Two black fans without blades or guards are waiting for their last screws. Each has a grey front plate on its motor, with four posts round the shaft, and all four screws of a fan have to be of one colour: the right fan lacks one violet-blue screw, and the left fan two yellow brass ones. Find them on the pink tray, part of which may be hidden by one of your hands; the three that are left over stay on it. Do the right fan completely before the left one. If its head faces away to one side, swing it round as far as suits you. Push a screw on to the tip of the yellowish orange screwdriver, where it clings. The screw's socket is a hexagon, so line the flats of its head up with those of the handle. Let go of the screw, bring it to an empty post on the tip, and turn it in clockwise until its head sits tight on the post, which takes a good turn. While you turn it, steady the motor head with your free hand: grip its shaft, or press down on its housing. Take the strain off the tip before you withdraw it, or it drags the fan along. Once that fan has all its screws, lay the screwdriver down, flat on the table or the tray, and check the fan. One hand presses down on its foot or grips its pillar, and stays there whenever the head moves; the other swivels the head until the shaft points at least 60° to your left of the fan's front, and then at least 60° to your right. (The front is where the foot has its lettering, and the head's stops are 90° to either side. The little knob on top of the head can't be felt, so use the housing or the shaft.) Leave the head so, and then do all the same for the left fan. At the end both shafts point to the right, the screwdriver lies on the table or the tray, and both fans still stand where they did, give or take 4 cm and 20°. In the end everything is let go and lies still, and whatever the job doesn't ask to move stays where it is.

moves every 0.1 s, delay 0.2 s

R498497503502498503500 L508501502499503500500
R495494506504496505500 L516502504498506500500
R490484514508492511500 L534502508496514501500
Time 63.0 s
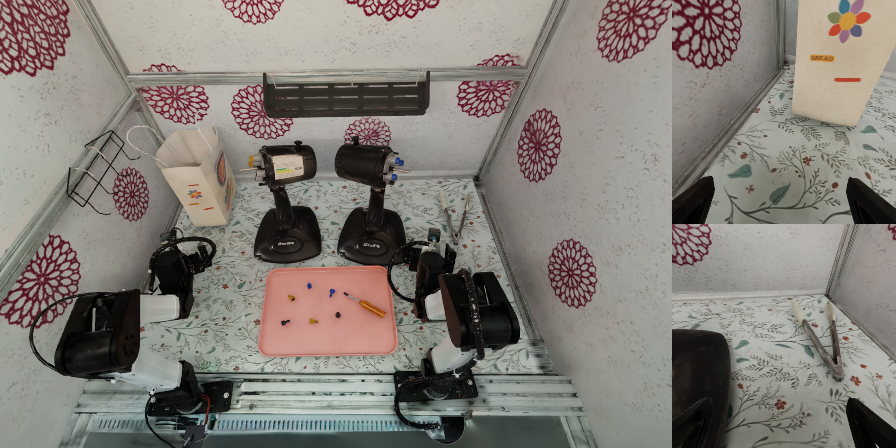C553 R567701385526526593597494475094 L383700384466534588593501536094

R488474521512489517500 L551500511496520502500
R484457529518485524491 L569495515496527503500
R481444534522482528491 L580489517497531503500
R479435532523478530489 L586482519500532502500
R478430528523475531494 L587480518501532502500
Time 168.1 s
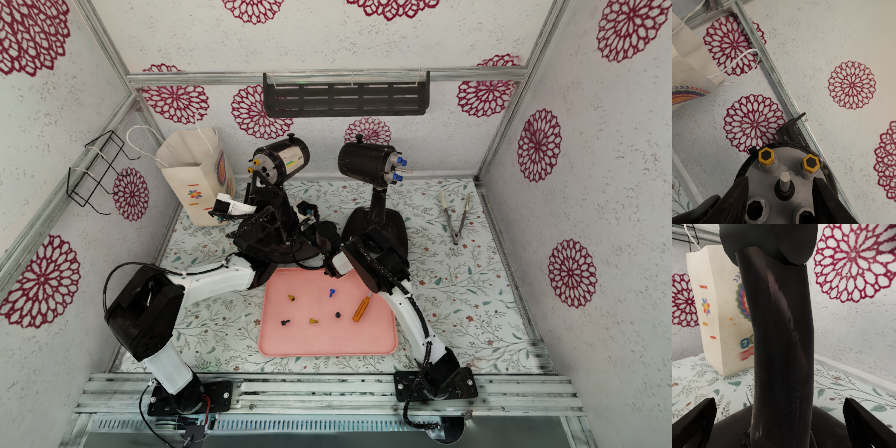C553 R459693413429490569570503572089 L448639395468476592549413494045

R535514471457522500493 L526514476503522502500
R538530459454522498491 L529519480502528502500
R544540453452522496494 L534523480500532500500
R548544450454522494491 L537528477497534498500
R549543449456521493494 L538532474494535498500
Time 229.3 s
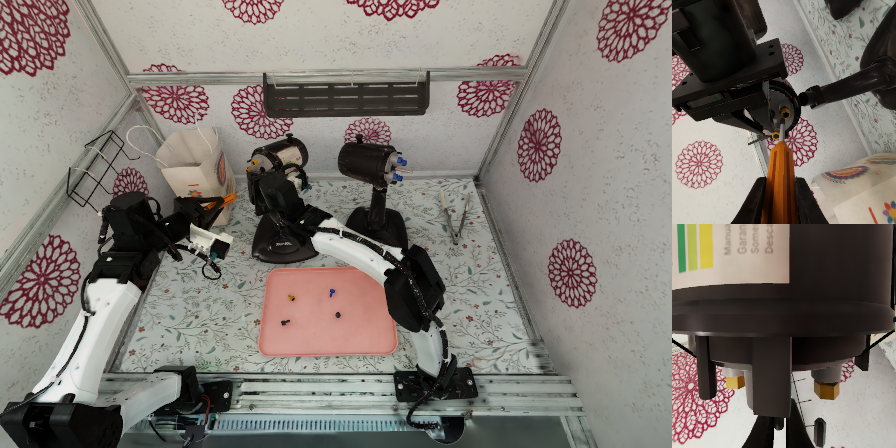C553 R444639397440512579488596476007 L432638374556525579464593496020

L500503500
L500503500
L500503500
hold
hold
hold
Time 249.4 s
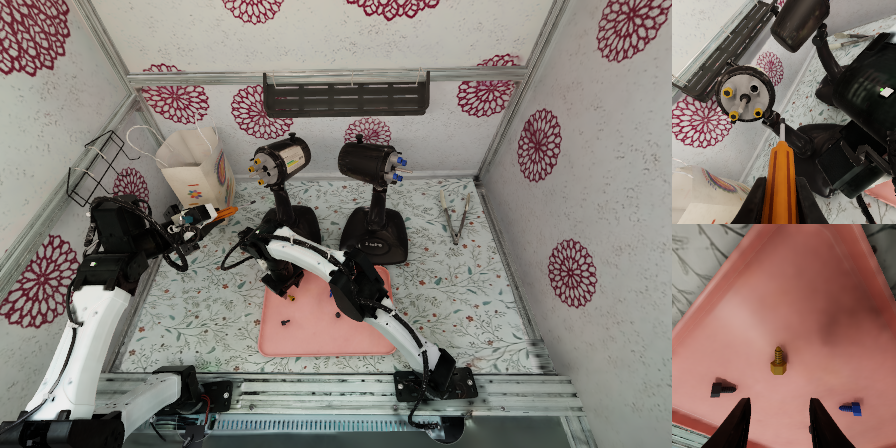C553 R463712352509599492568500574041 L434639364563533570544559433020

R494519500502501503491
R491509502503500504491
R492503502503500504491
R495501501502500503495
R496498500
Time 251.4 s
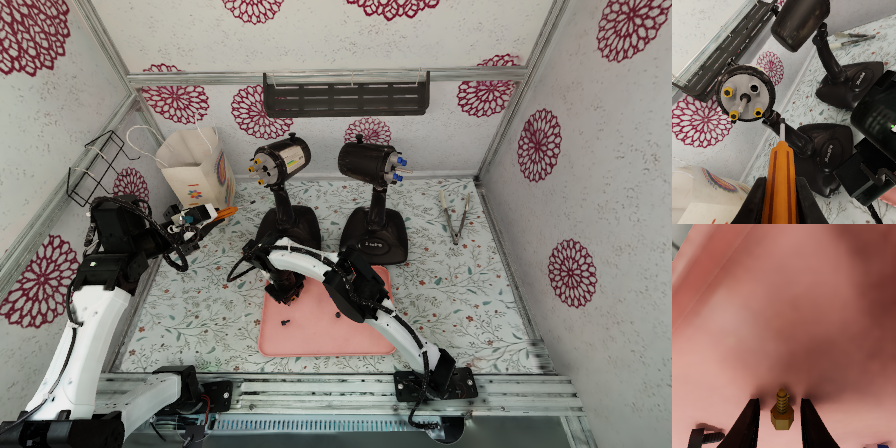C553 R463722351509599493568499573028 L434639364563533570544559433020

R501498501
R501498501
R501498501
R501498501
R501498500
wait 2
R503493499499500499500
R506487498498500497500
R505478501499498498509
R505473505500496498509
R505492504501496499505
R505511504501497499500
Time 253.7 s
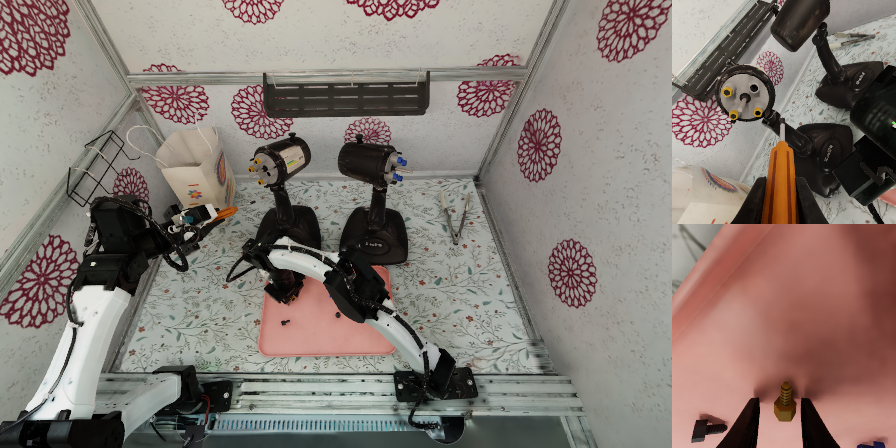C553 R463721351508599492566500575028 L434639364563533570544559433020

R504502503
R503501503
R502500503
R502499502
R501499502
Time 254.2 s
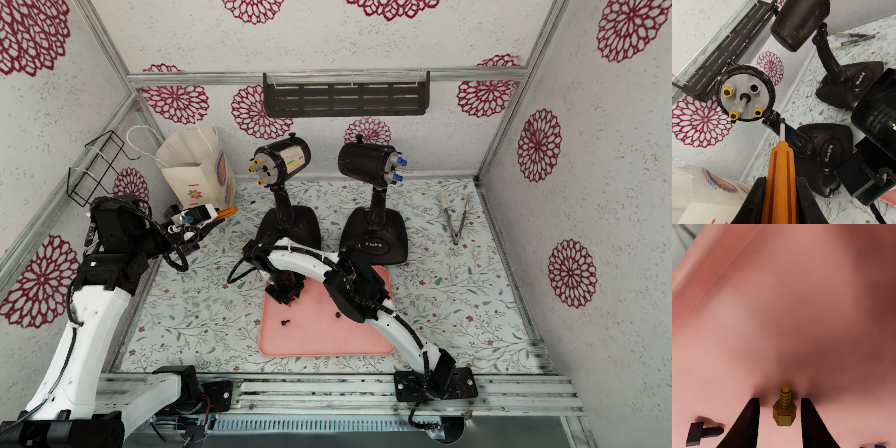C553 R464722351509599492565500576028 L434639364563533570544559433020

hold
hold
hold
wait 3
R499499500500501500472
R499499500500501500472
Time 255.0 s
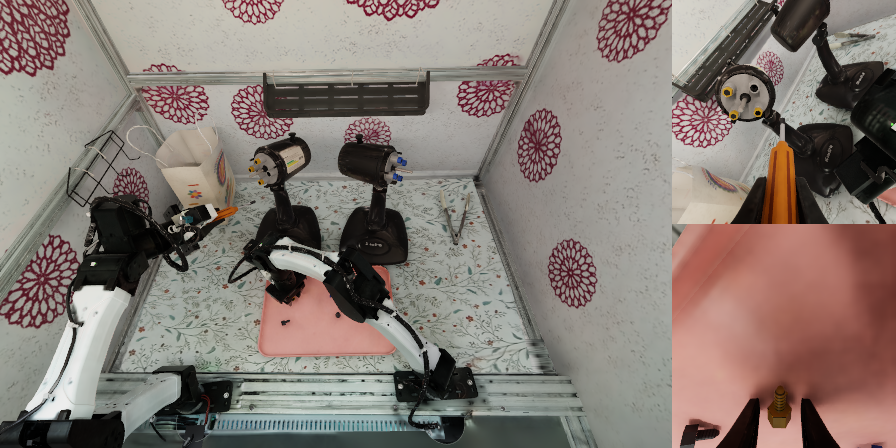C553 R464722351509599492565500576028 L434639364563533570544559433020

R499499500500501500488
R500499500500501500488
R500500500500500499488
R505493497499500498490
R508486496497501496490
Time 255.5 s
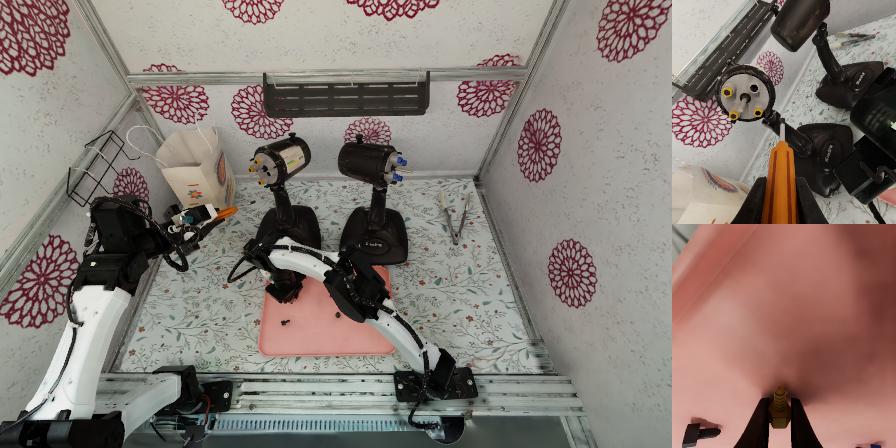C553 R464722351509599493565500576014 L434639364563533570544559433020

R510468495496502496490
R509451495496504497490
R518455495492516498490
R529466492486528498490
R541483488481538496490
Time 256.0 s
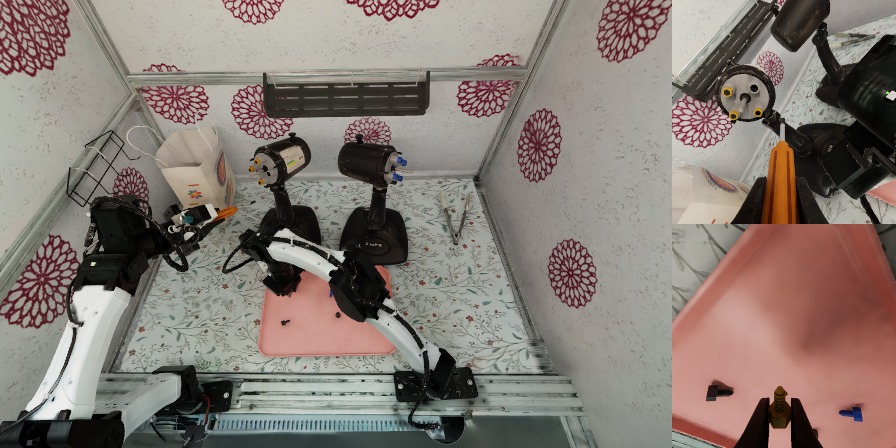C553 R464710352508599493567500574014 L434639364563533570544559433020

R545492485478543495490
R545497478477544493490
R539499475477544493490 L500501500499500500490
R533498474477544493490 L507505500494500497490
R531497474478545494490 L513509499489499494490
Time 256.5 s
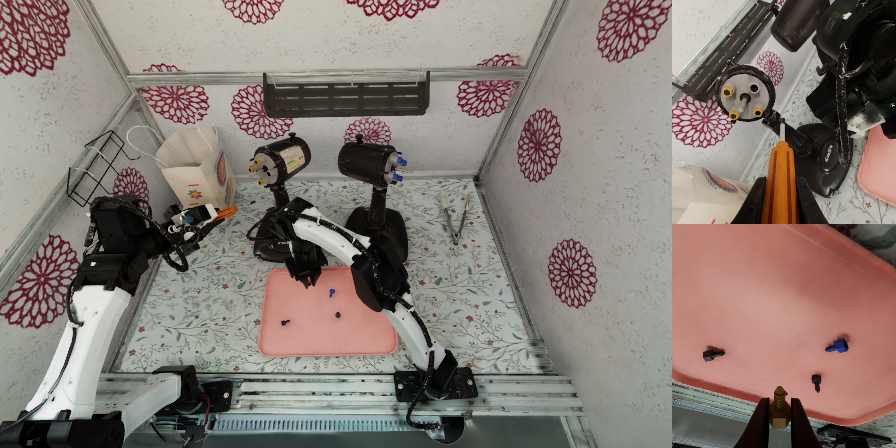C553 R480702352503596473593507535014 L434639364563533570544559433020

R529497474477545493490 L527517496479498488490
R527496473477545493490 L535524495470496484490
R522497473477544493490 L544532489462494481490
R521497472476544492490 L546538486456492480490
R519497471475543492490 L548541480452489482490
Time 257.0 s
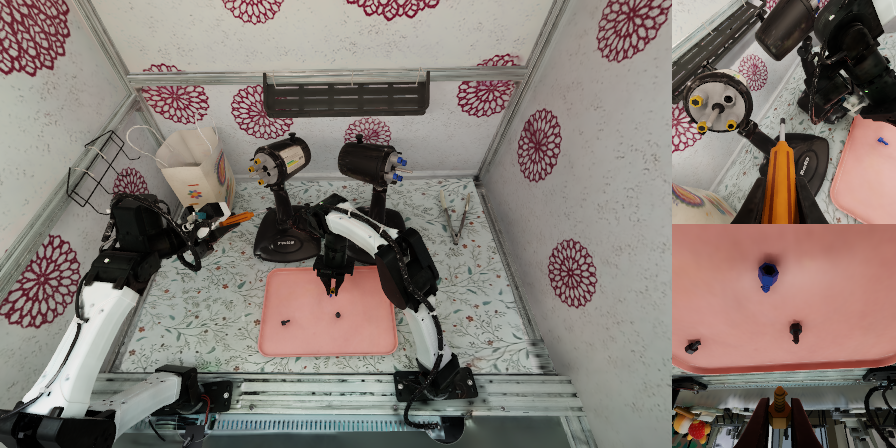C553 R496699344490587452598499479014 L445642362569537563547543423020

R517497472474543492490 L547540476450487484490
R515498472474541492490 L546541470450485487490
R513498473475538492490 L545542466449483490490
R508499478480529493490 L541542461450481493490
R504500483484521495490 L539541459452479496490
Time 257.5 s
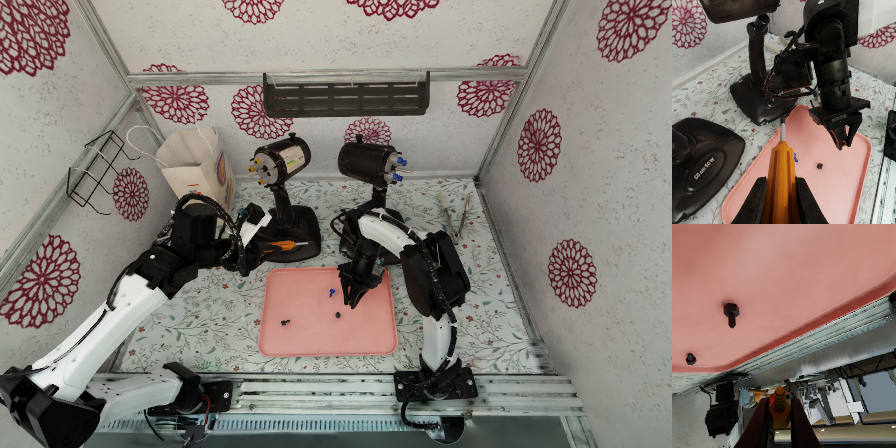C553 R507697333468574440570476432014 L470656349576553538554482418020

R499502489488513497490 L531538459456479499490
R497503492491508498490 L526535460460479502490
R497504493492505499490 L518530467467480503490
R498504493493503500490 L513527471472482504490
R498504493493502500490 L506522480479485504490
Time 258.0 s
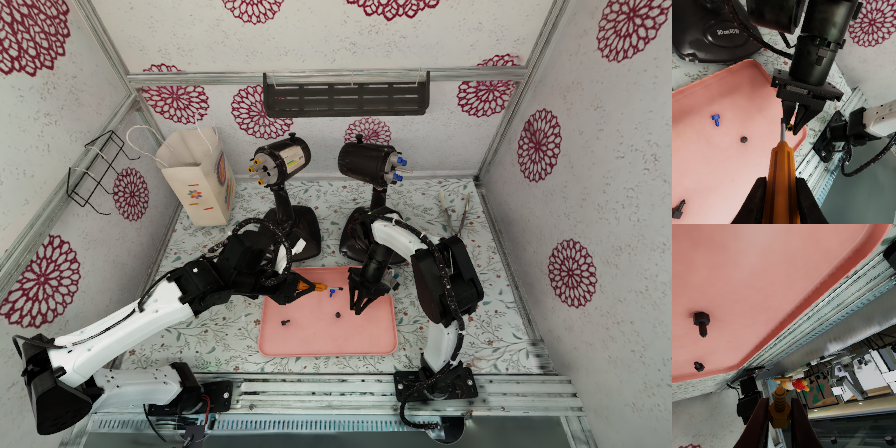C553 R509696331461570440557467424014 L487668330573566519564445446020

R498504493494502500490 L503518486484488504490
R499504494494502500490 L499514494489491504490
R499503496495501500490 L497511498493494504490
R499503498497501500490 L496509501495496504490
R500503499 L496509501497497504490
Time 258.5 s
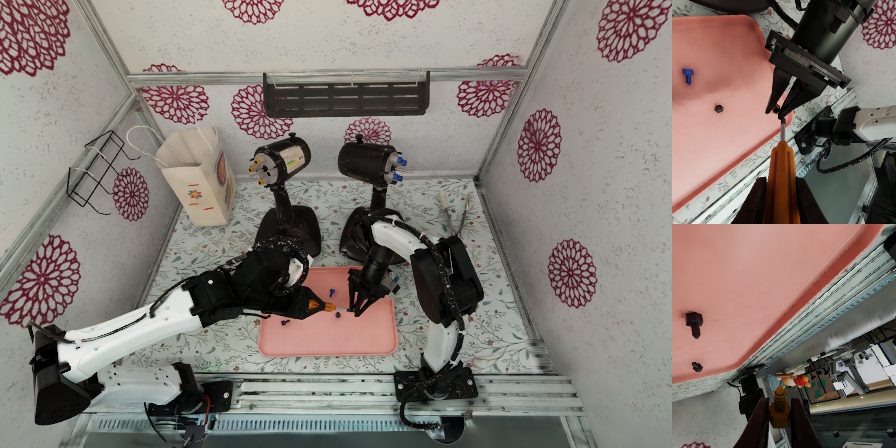C553 R508696330460568439555465425014 L490672324571569515569437463020

R500502499 L496508500497498504490
L496508500498498504490
L496507500498499503490
L497504500
L498502500
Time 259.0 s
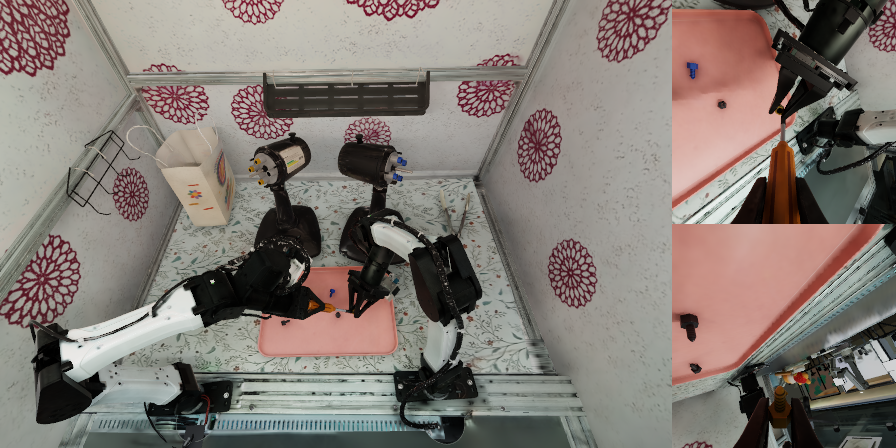C553 R508697329459567437555463425014 L489674324569571514571438467020

hold
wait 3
L501500501
L501500502500500501490
L501500503
L501498503
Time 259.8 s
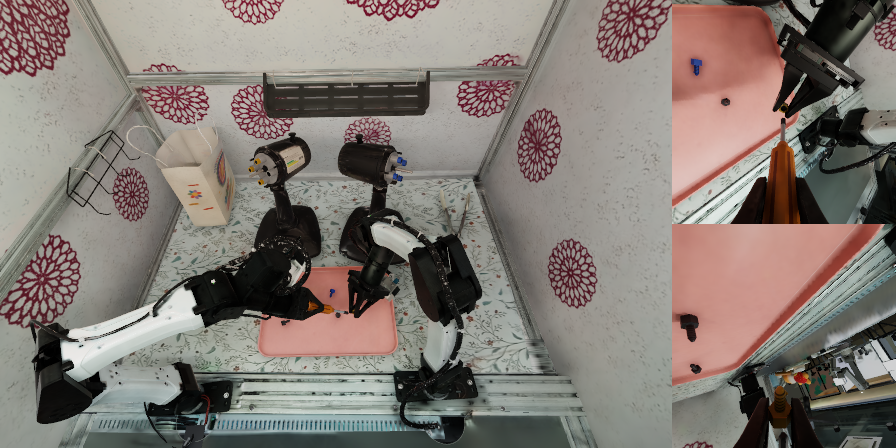C553 R508697329459567437555463425014 L489675324568572514572438468020

L502495504500501500490
L503493505
L504492507501501500490
L506488507
L509488506502502498490
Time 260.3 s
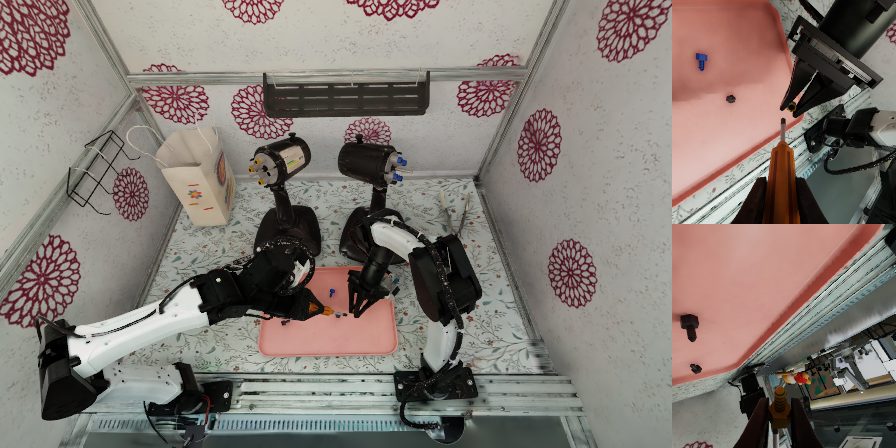C553 R508697329459567437555463425014 L488677324565575512574440469020

L510491505502502498490
L510495504502502498490
L510496503502502497490
L509492503502502497490
L509490503503502496490
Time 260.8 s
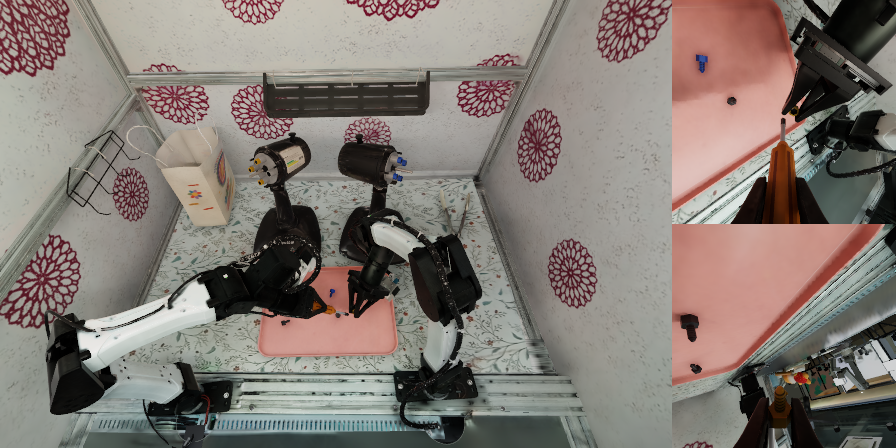C553 R508697329459567437555463425014 L490679325564576511575442469020

L508489503503502496490
L507488503503501496490
L507488503503501496490
L507488503503501496490
L506489503502501496490
L505490502502501497490
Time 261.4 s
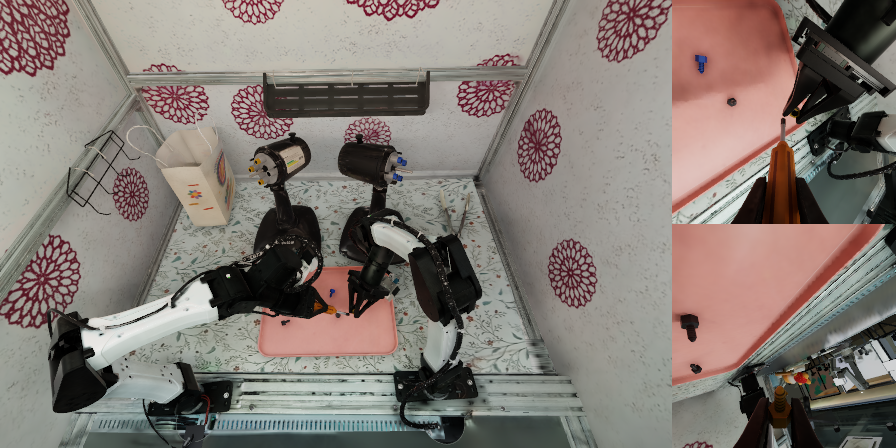C553 R508697329459567437555463425014 L491679326564576512575442469020

L505492502502501497490
L505492501502501497490
L505493502501501497490
L505493502501500497490
L504494502501500497490
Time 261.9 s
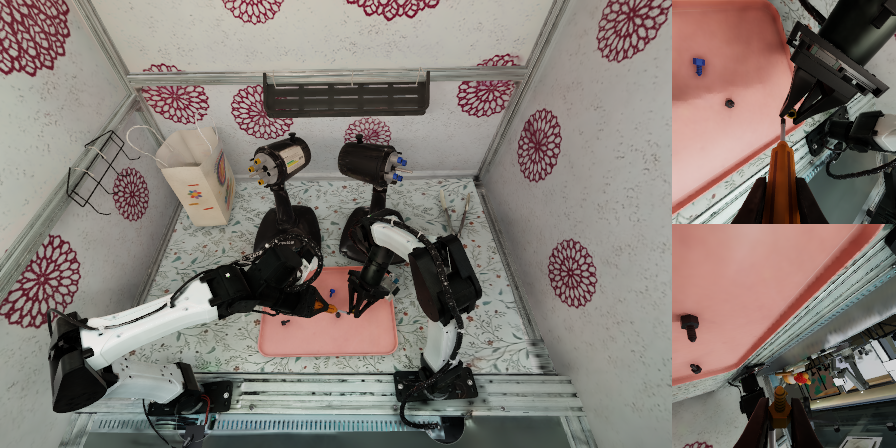C553 R508697329459567437555463425014 L491678326564576512575442468020

L502497501
L496506498
L494509496498500504490
L494509496498500504490
L493509496498500504490
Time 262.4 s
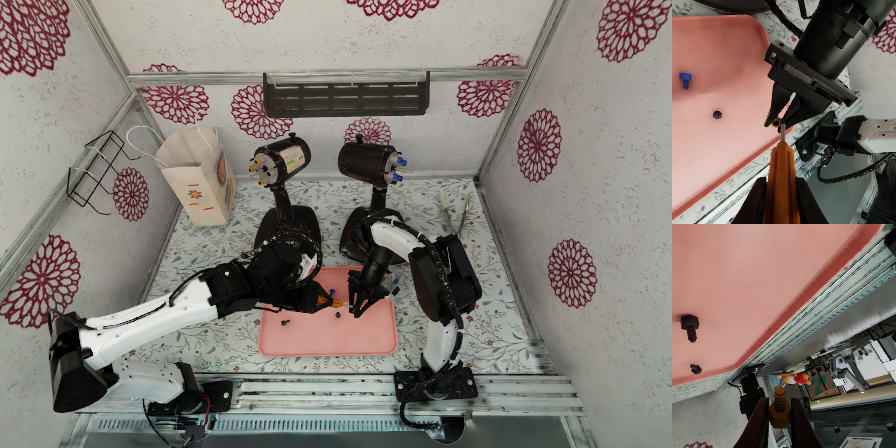C553 R508697329460567437555463425014 L494674327568572514571439466020

L494509496498500504490
L496508496498500503490
L498508497
L499508498
L499507498
L500506498
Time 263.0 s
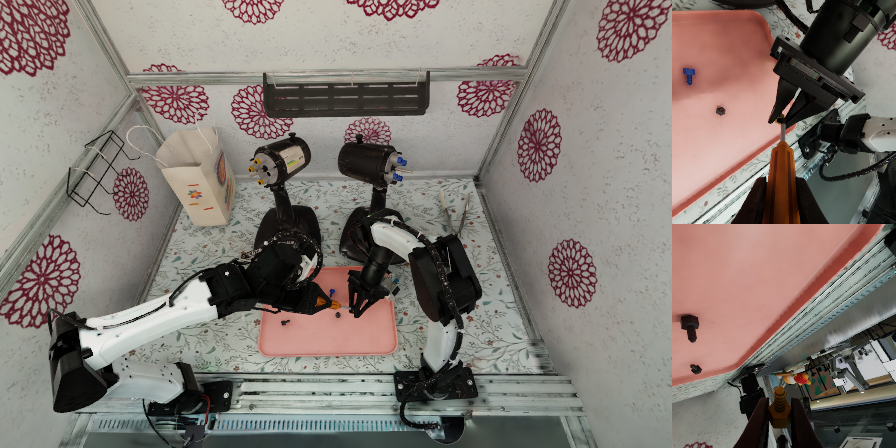C553 R508697329460567437555463425014 L493675327567573513572439467020

L500505499
L500505499
L500505499
L501504499
L501503499
L502502500
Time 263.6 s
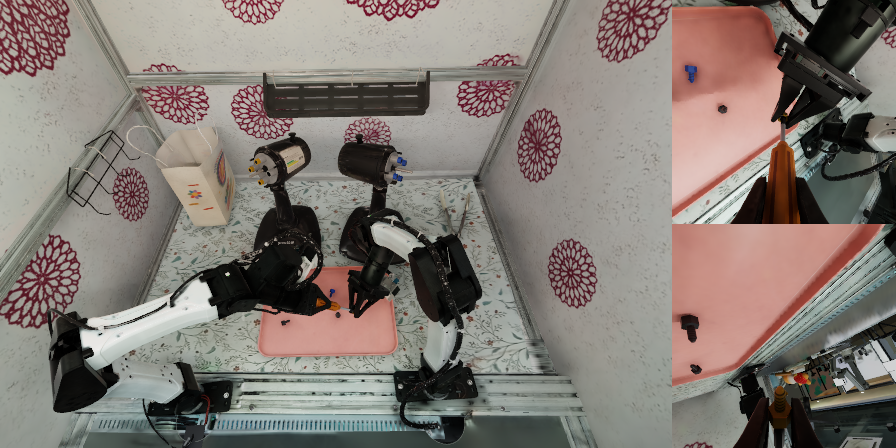C553 R508697329460567437555463425014 L492677326566574512573440467020

L501502501
L502501501
L502500501
L502499501
hold
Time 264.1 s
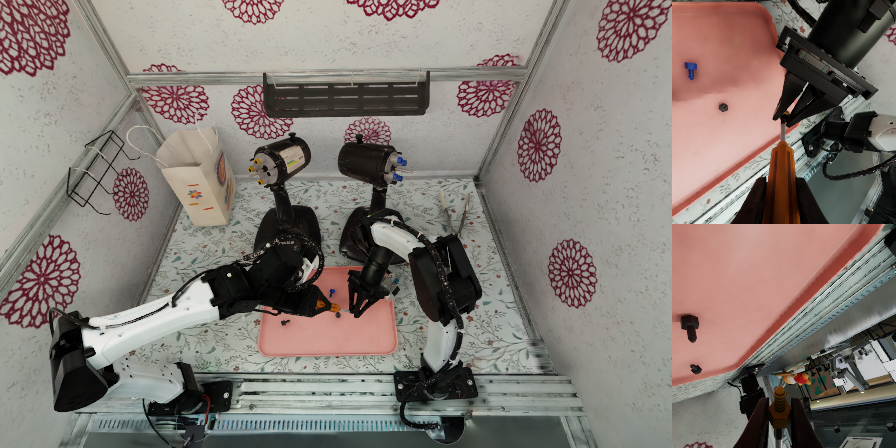C553 R508697329460567437555463425014 L493678326566574512573440467020

hold
L501500501
hold
hold
hold
L500500501
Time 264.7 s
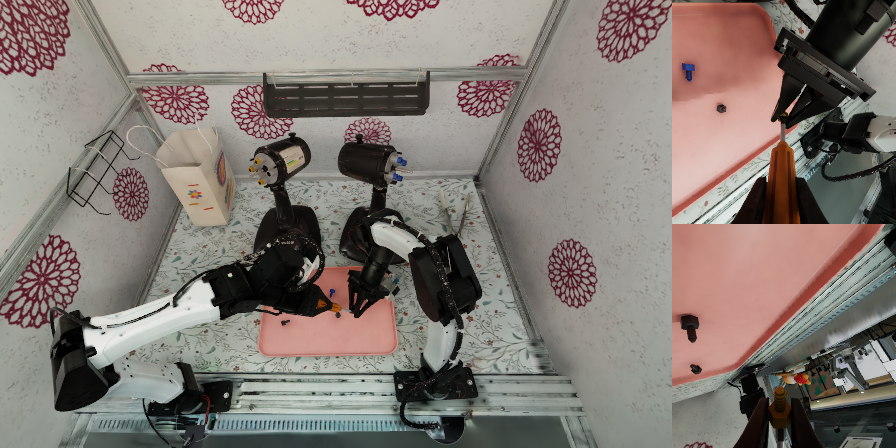C553 R508697329460567437555463425014 L493678326566574512573440467020

L501501501
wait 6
L500501501
L500501502499500501490
L502502501
L503501500
R497496498498501502490 L503504500494495500490
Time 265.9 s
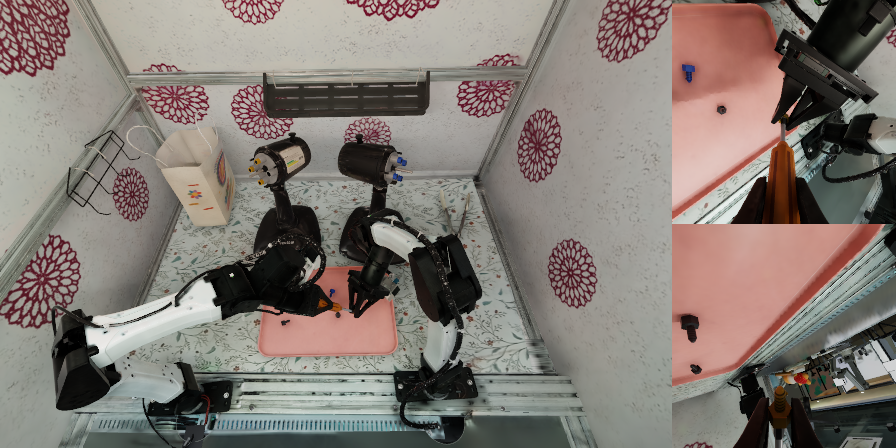C553 R508697329460567438555463425014 L494678326566574512573440467020

R493492496497501504490 L503506499489490500490
R490490496497502505490 L502509498499502503490
R488487496496503506490 L502511498511515505490
R488486496496504507490 L502512498512517506490
R487485496496504508490 L502513498508513505490
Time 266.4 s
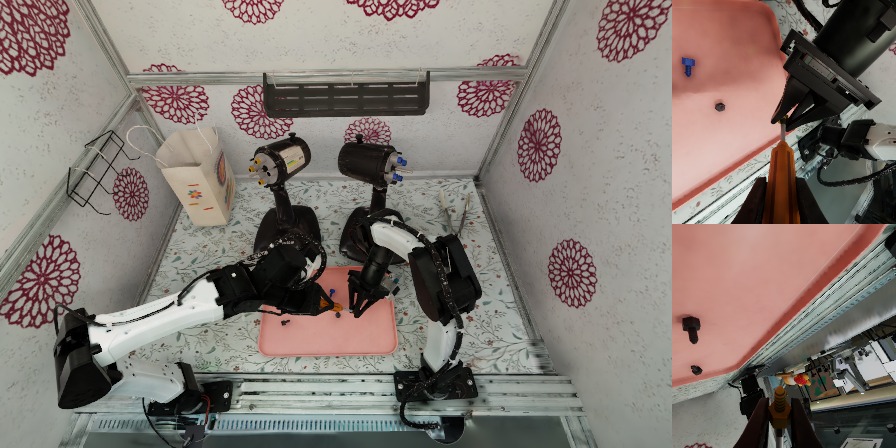C553 R508697329460567438555463425014 L494679327566574512574439471020

R487485496496504508490 L501512498499502504490
R486485496496504508490 L501512497492495503490
R486484496495504508490 L501512497487489502490
R486484496495504508490 L501512497484485501490
R486484496496504508490 L501512497487489502490
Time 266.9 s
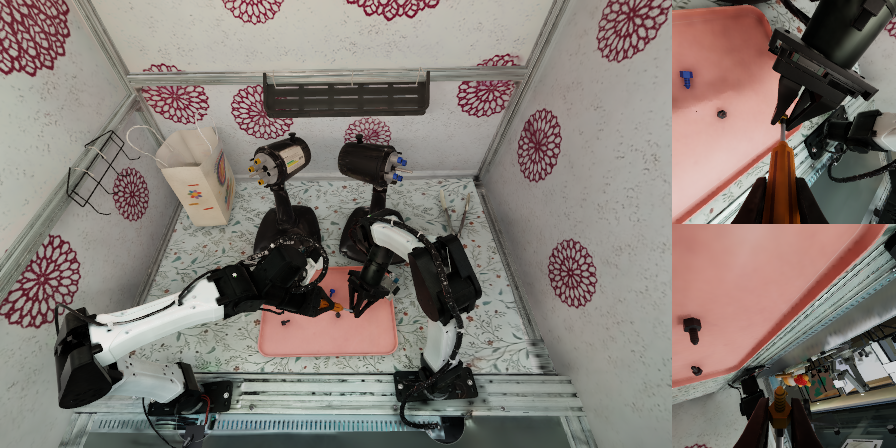C553 R508697329460567438555463425014 L494679327566574512572441464020

R486484496496504508490 L501512497491493502490
R487484496496504508490 L501511498499502503490
R487485496496504508490 L500511498505509505490
R489486497496504506490 L500511498505509504490
R489487497496504506490 L500511498503507504490
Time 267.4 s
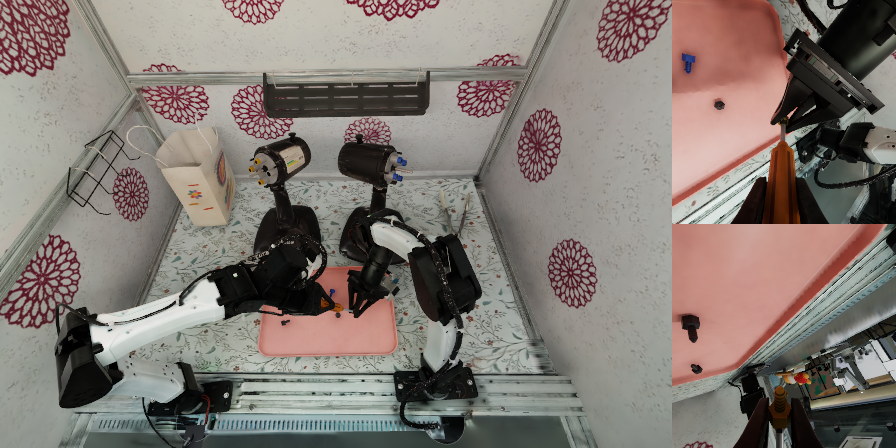C553 R508697329459567437555463425014 L494679327566574512575438476020

R494492498498502504490 L500507499502504503490
R500497500500501501490 L500504501501503502490
R502499501500500500490 L500501501501502501490
R503500501500500499490 L500499501
R503500501
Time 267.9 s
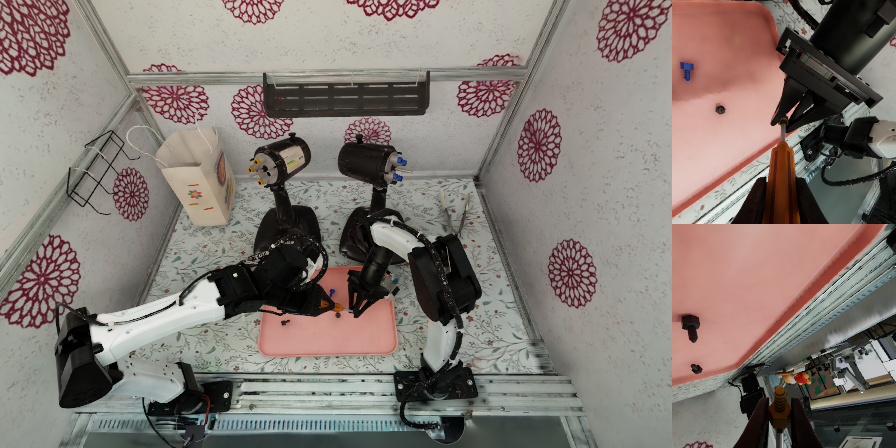C553 R508697329459567437555463425014 L494679327566574512574440469020

R503500501
R503500501
R503500501
R503501501
R503501501
R503502501
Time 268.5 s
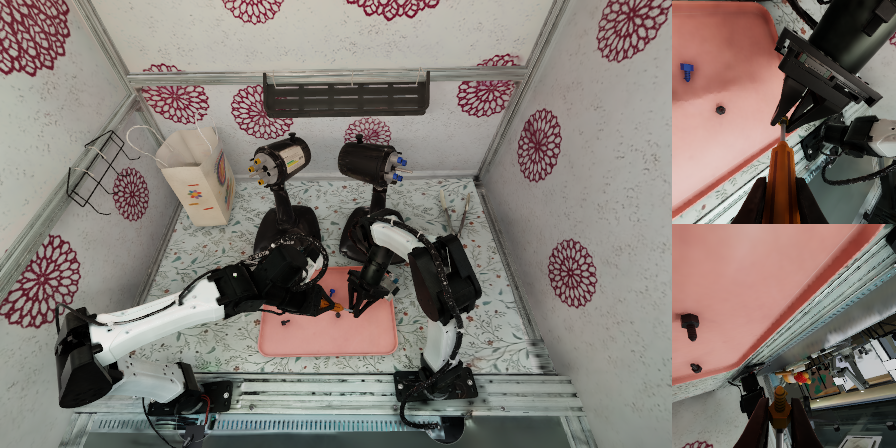C553 R508697329459566437555463425014 L494679327566575512574440468020

R503502501
R503502501
R502502501
R502502500
R502502500
R502502500
R502502500501499499519
R502502500501499499519
R502502500501499499516
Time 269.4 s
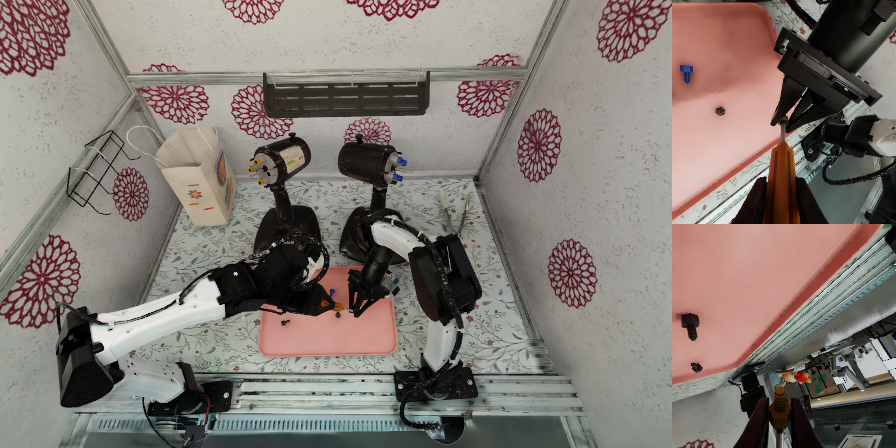C553 R508696329459566437555463425017 L495679327565575512574441467020

R504506502503498497500 L498496499
R504507504504498497500 L498493499
R505507504504498497500 L498493500
R506504505504498497500 L495493498500499497490
R507501507504499498500 L493493496498499497490
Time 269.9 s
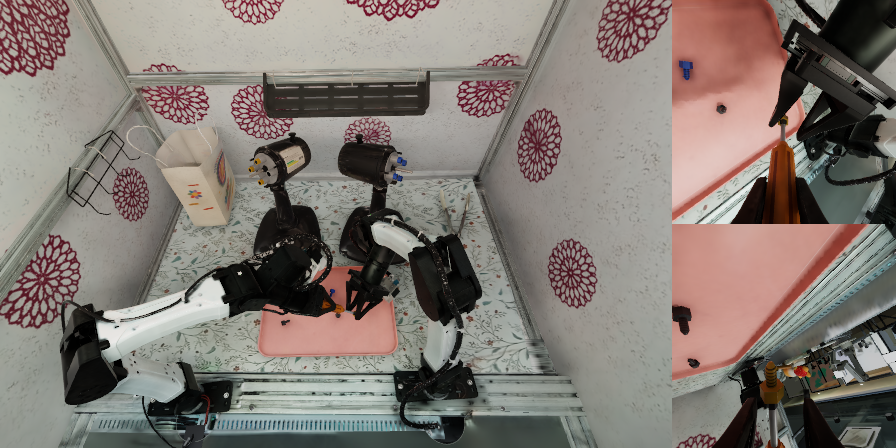C553 R508695328457564436554461425032 L495681327564576510574441468020

R508495512506500499500 L487494494495497497490
R510490516507501500500 L482496493492495497490
R509486523512503500500 L473496491487492497490
R508483527515503500500 L468494488484490496490
R491486533525502502500 L462489488479485493490
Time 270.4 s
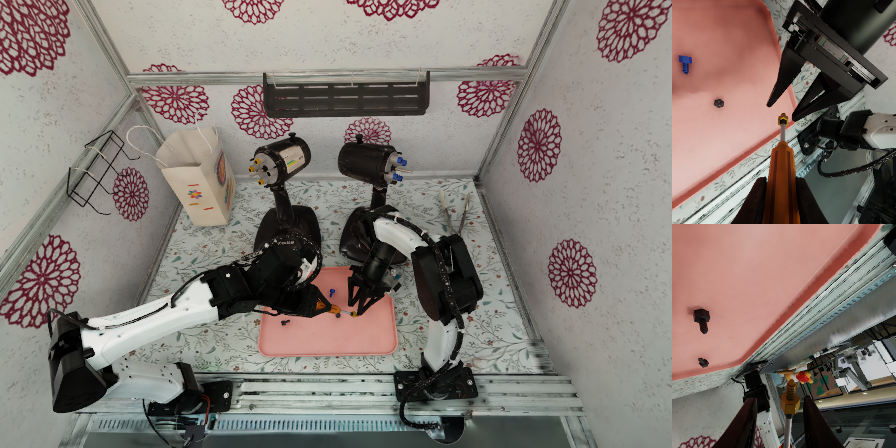C553 R509694333458568440554466423032 L492677325568573509572437471020

R476490540534501504500 L458486487475480491490
R462489544540502507500 L458478498475474489490
R454485547544503509500 L462472508476469488490
R452479549543505511506 L465468519481466488490
R453476550542507512506 L467467525484465489490
